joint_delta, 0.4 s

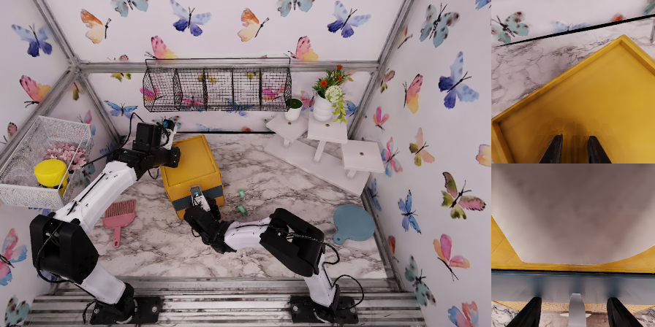R joints 64 115 64 19 36 18, 323 102 103, 84 34 -43, 38 -92 2, 57. L joints -16 95 84 -33 0 0, 451 186 237, 70 -18 -69, -25 -97 -1, 21. Camera -117 -62 893, 62 0 -78, 0 -100 0

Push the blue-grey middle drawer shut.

R493498511517507489501 L502509486466502502499
